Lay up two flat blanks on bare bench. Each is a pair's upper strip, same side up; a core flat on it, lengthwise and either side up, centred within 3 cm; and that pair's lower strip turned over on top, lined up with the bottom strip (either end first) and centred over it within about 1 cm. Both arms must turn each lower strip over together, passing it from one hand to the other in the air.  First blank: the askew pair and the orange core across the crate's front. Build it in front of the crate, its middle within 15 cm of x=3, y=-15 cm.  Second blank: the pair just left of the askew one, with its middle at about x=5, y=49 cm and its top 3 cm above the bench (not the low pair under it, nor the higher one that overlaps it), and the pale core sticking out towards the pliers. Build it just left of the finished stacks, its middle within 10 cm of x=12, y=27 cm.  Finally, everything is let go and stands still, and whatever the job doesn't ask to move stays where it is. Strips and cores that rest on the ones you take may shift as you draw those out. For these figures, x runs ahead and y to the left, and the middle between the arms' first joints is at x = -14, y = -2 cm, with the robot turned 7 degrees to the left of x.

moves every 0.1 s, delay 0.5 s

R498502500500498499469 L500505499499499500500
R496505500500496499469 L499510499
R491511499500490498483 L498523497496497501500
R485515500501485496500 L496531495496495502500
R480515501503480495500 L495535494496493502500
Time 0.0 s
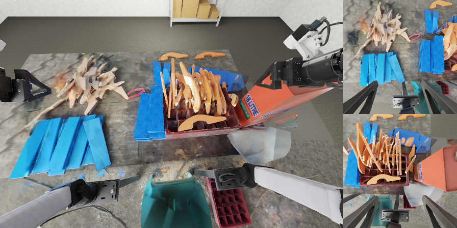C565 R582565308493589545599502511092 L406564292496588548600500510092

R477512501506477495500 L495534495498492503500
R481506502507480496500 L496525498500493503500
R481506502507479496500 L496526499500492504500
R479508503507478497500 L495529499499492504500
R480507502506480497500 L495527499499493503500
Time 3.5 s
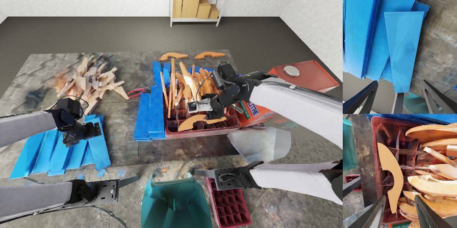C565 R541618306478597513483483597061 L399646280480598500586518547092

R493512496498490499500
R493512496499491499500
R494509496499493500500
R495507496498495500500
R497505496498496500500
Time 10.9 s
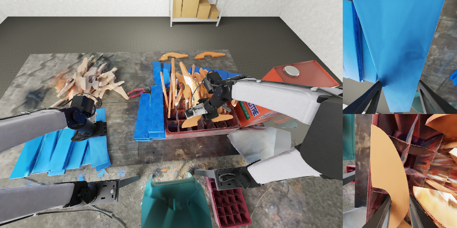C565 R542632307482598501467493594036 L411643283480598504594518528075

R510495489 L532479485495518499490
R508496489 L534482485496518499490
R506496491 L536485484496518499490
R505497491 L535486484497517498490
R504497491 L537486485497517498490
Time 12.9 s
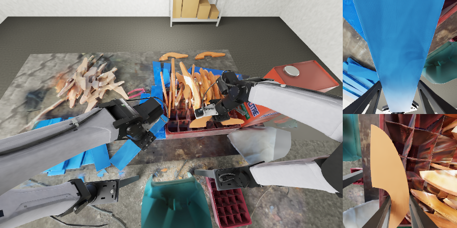C565 R551628303482598503477493597036 L472624275493599508577511438075

L539509488497520498490
L539509490497519498490
L539510489497520497490
L542510489498520497490
L540509490498519497490
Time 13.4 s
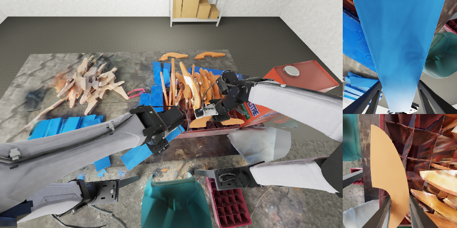C565 R551628303482598503477493597036 L487627270494600505561508421075

L542511490498520497490
L542513490497520497490
L537513491497518497490
L532521492497516497490
L527529494498514498490
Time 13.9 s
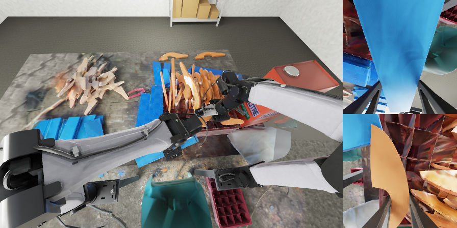C565 R551628303482598503477493597036 L502631267495600504541505409075

L523528496498512498490
L519533499499509498490
L517535501499506497490
L516540504499504496490
L513530502499503496490
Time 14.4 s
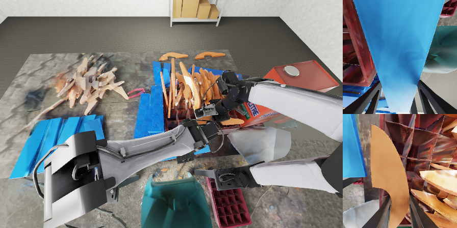C565 R551628303482598503477493597036 L515636265497600502523503403075

L511528503500503496490
L510525503500502497490
L507529502
L504529501
L504518501
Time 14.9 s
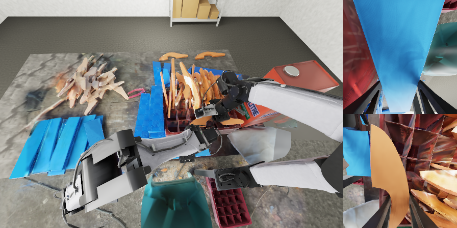C565 R551628303482598503477493597036 L520652265496600501514501401075

L505513502500502497490
L505511501500502497490
L503514500
L500516499
L498517499
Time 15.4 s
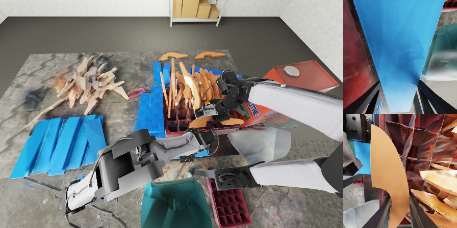C565 R551628303482598503477493597036 L522662266497600501514501401075

L498514498
L498513498
L498513499
L497511498
L497510498
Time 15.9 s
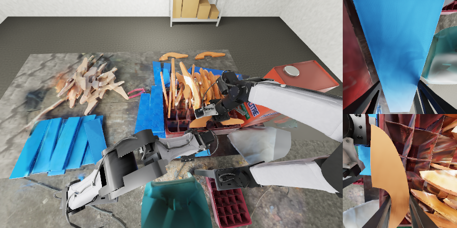C565 R551628303482598503477493597036 L524665266500600502513502401075

L497507498
L497507498
L496507498
L497507498
L496506498
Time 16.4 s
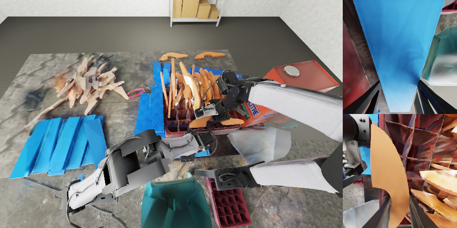C565 R551628303482598503477493597036 L524668267500600502513502401075

L496505498
L496503498
L496502499
L497501499
L498500500
hold
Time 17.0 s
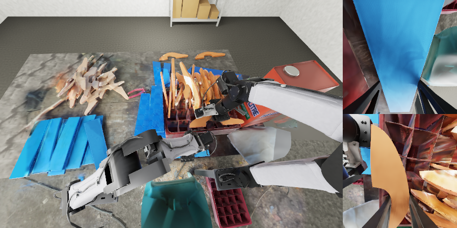C565 R551627303482598503477493597036 L524669266500600502512502401075

hold
hold
L499500500500500501518
L499500500500499501518
L499500500500500501515
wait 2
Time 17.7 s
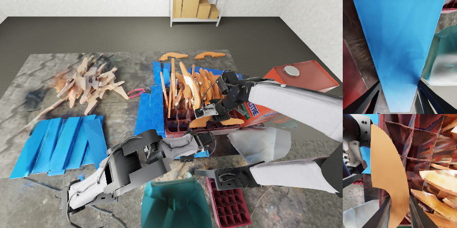C565 R551627303482598503477493597036 L524669266500600501511501401075

hold
L499494500
L499488500
L499473498
L499459497
L501458498
L505445498501500497500
L506438497502500496500
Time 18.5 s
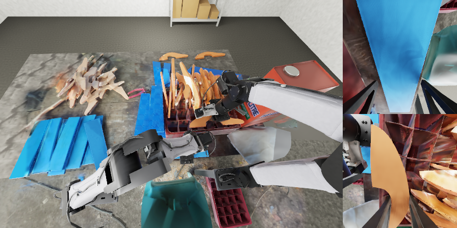C565 R551627303482598503477493597036 L523670266500600501511501401092

L504433495501500496500
L501430494502498496500
L497431494502497496500
L496438494502496497500
L485445497503491497500
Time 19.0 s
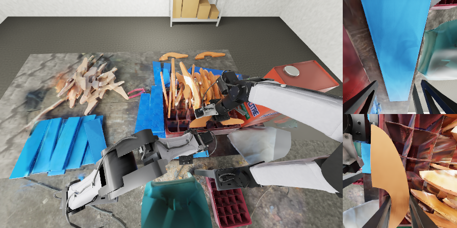C565 R551627303482598503477493597036 L521663265496600499511500401092

L475451500504487498500
L475460500504488499500
L468466504505485499500
L463472509506482499500
L462476510507482500500
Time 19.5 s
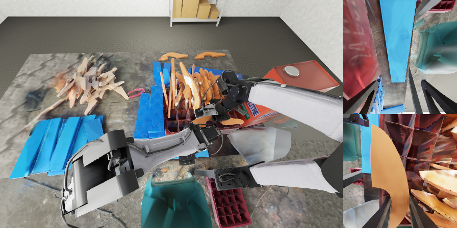C565 R551627303482598503477493597036 L519645264498600500514501401092

L465473514509481498500
L465472515510480497500
L467474514510482497500
L467474516511481497500
L465475517511480497500
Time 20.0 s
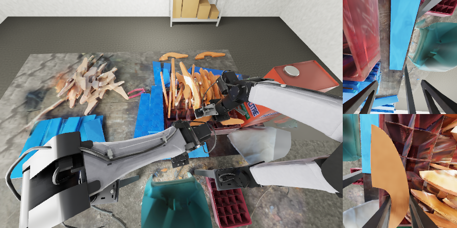C565 R551627303482598503477493597036 L507636263497600500528501404092

L467478515510482498500
L465477516511481498500
L463478515511480498500
L464480513510482499500
R497501496 L461483514511481499500
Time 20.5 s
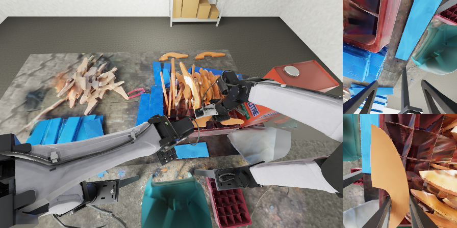C565 R551627303482598503477493597036 L493631266495600505548506413092

R493501492 L458486514511480500500
R492501491 L461488512510482500500
R483503481 L462490514511482500500
R477504472 L461492515511481499500
R477506470 L463494514511483499500
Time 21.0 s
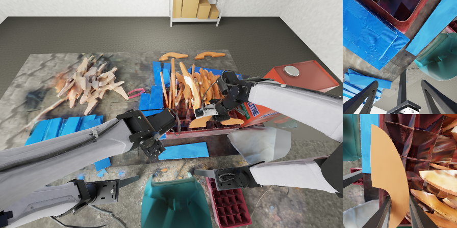C565 R551627303482598503477493597036 L480627270494599509566511425092

R477507471501503500490 L466494516512483499500
R477507472502505499490 L470494517513484499500
R474508470502505499490 L468495518513484499500
R481507478502505499490 L476493517512487499500
R482507480503506498490 L476493518513487499500
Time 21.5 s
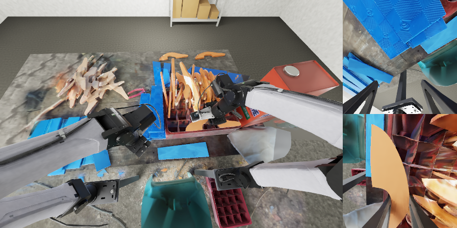C565 R544627298481598502474493596036 L462626272489599511582515444092

R481508479504506498490 L474494518513487499500
R476508474504505498490 L467495518513485500500
R483507480504506498490 L474493517512488500500
R484511484504507499490 L472494517513487501500
R482516483504507499490 L468496519513486501500
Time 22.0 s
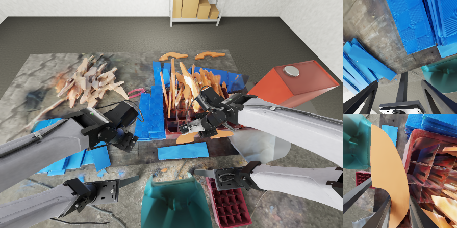C565 R533628285480598500471494596036 L449628274486598512590518461092

R480518482505506499490 L464496518513485501500
R482529486504506498490 L463499517514484502500
R487541493504507498490 L465501515514485502500
R492546498503507497490 L467502514514486502500
R494548502504505498490 L469505513514486503500
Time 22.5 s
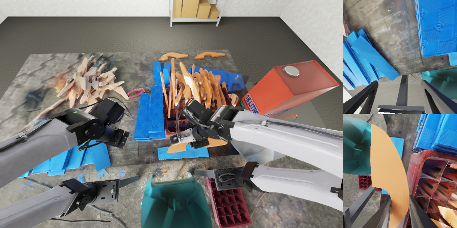C565 R523630274481598500472494596036 L437629277483598514596519479092

R492547506505504501490 L470508511515486503500
R493549508506503501490 L471510509515485504500
R495548508506503501490 L468513508515483504500
R495543509506502501490 L469512511516483504500
R495536509506502502490 L470512511516483504500
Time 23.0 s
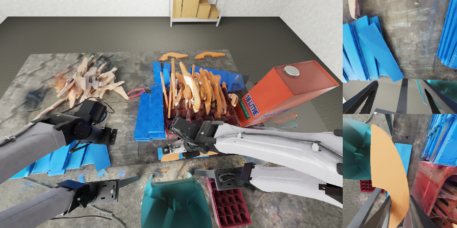C565 R517640267483599500473496596036 L423634277480597513598520503092

R497525508506502502490 L479505514514488505500
R500520507505502501490 L481503515513490505500
R503518506505502500490 L482502515512491505500
R505519505504502499490 L480504511511490505500
R507519504503502498490 L482503509510491505500
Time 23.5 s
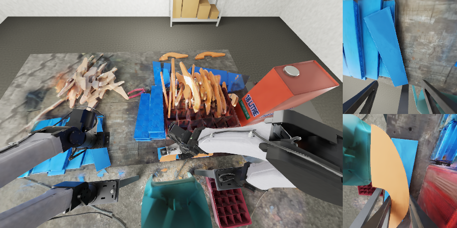C565 R515656267484599500475496597036 L412643273476596513595520523092

R508517504503502498490 L484500510509492505500
R509516503503502497490 L485498511509493505500
R509515503503501498490 L486498511509494505500
R509515503503501497490 L486499509508494505500
R509515503503501497490 L486500508508493505500
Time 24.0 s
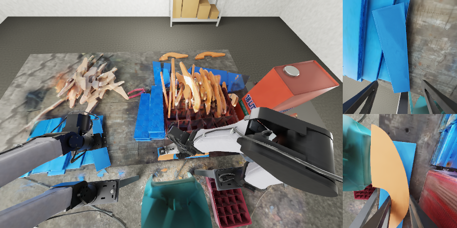C565 R512661269481598502475493597036 L407648272474595516592519534092

R510514503503501497490 L487498509508494505500
R509511503503501498490 L489496510508495505500
R509510503503501498490 L490494511507496505500
R509509503503501498490 L491494510507497505500
R510510502503501497490 L491494510506497505500
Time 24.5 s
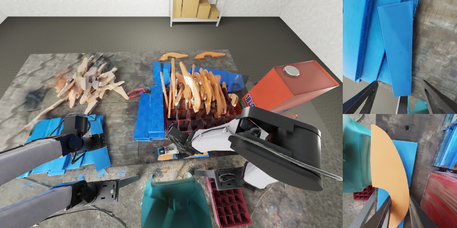C565 R512664269480598502475493597036 L405650272473595516590519539092

R511510502503501497490 L492493510507497505500
R511509502502501497490 L493494508506497504500
R508505502502501498490 L495495506504498503500
R503502503 L497496504503499502500
R500500502 L498496504
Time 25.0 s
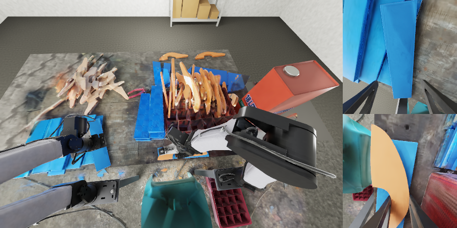C565 R512665269480598503476492597036 L403651272472595517589519542092

L500497502
hold
hold
hold
hold
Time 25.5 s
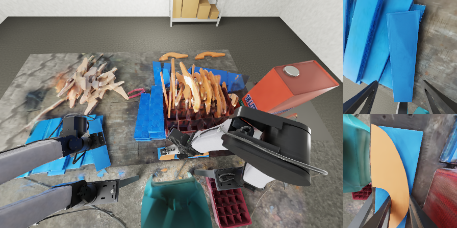C565 R514667269483598504476492597036 L401650274468593520587520545092

R500500501501500500514
R500500501501500500513
R500500501501500500511
R501501496
R501501496
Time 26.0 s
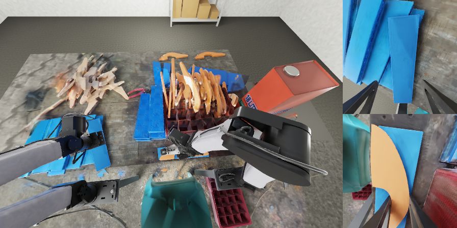C565 R514667269482598504476492597036 L401649275468592521587520546092

R501501496
R502495495 L499508499
R503488494498500499500 L499516500500500501500
R509476492496502499500 L499524501
R515464490494504499500 L498528503
R516463488493504499500 L496520508503499502500
R520467486491505498500 L496515512505499502500
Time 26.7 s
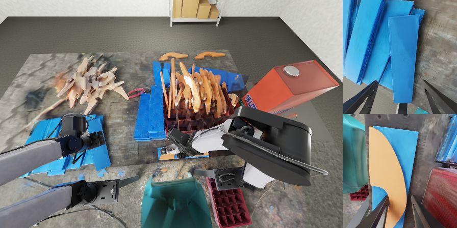C565 R514667271482598507477489597047 L401649274468592521587520546092

R524476482489505496500 L496510513506500502500
R526480480488505496500 L497510509504500501500
R522481480488505497500 L498509506
R518483480488504498500 L498508506
R513487480489503499500 L498507505
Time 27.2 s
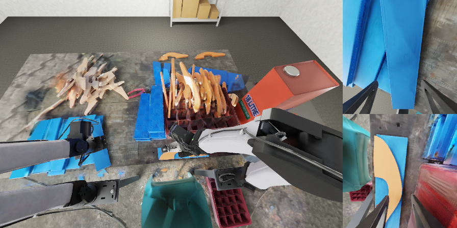C565 R515658272480598509479487597047 L401658272468593517587521545092

R511488480489502500500 L498507503
R510488481489502500500 L499507502
R509487482490503501500 L499508501
R509487483490503501500 L499509501
R507488482490502501500 L499508501
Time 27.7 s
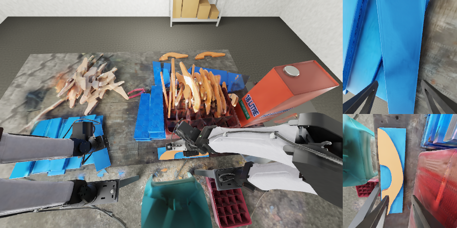C565 R521652271484598507484490598047 L401661274467592520587521546092

R506491483490502501500 L499507502
R504493483491501501500 L499506502
R502493484492501501500 L499505501
R501493485492501502500 L499504501
R501493485492501502500 L499503500
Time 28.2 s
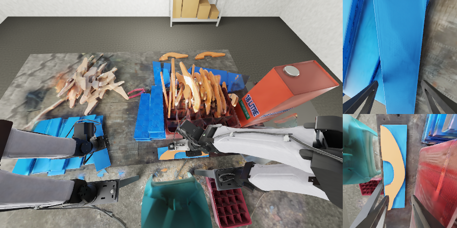C565 R524649270485599505487493599047 L401663274467592521587520546092

R501494487493500502500 L499503500
R501496490495500501500 L499504500
R501499493496500500500 L499503500
R501500496 L499502500
hold
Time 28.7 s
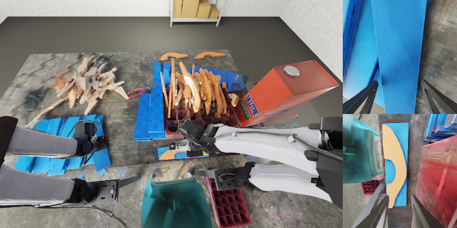C565 R525648269485599502488496599047 L401664275467592522587520546092

hold
R499500502
R499500502
R499500502
R499500502
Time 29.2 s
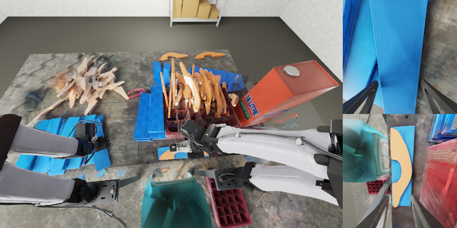C565 R526647266484599497488502599047 L401665274467592521587520546092

R499500502
R499500502
R499500502
R499500502
L500500500500500500464
L500500500500500500464
L500500500500500500481
L500500500500500500481
L500500500500500500481
R499494502 L500494500
R499489502 L501487500
